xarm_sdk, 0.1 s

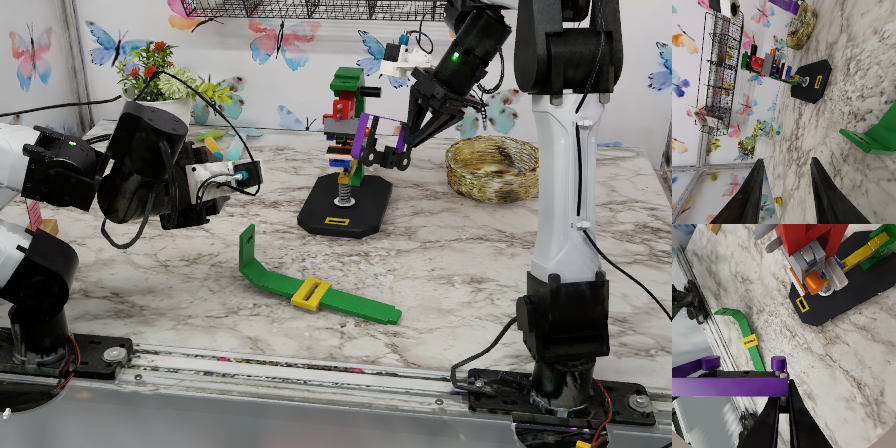R 322 -117 186, -11 51 -85, 76 -51 -40, 8. L 189 130 169, 91 -31 -28, -36 -23 -90, 43. Camera -722 -154 617, 87 12 -48, 14 -99 0
right.set_servo_cartesian([322.4, -117.5, 186.5, -154.8, -19.3, 47.6])
right.set_gripper_position(76)
left.set_servo_cartesian([189.4, 129.8, 168.7, -107.3, -18.6, -103.4])
left.set_gripper_position(397)

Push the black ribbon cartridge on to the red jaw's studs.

right.set_servo_cartesian([305.1, -79.1, 194.4, -142.5, -18.4, 32.0])
right.set_gripper_position(0)
left.set_servo_cartesian([193.1, 127.9, 183.3, -106.5, -33.1, -97.7])
left.set_gripper_position(413)
